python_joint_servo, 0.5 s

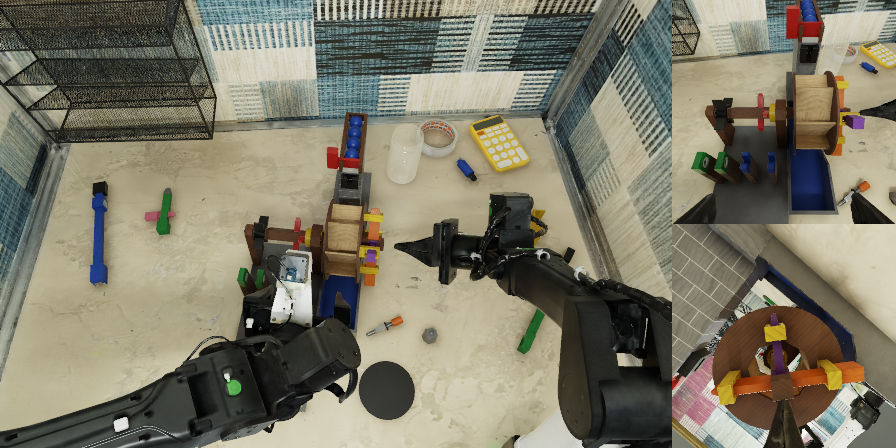R joints -3 100 50 0 -65 91, 368 -172 114, 31 89 -33, -79 5 -61, 0. L joints -69 88 68 -33 -46 -43, 251 -6 204, 81 -14 -56, -17 -99 0, 94. Camera 19 -46 827, 49 -2 -87, -5 -100 -1
right.servo_j([-0.053, 1.741, 0.867, -0.008, -1.141, 1.588])
right.gripper.move(0.000)
left.servo_j([-1.210, 1.538, 1.195, -0.574, -0.805, -0.746])
left.gripper.move(0.094)

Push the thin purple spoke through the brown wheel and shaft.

right.servo_j([-0.028, 1.747, 0.865, 0.041, -1.132, 1.632])
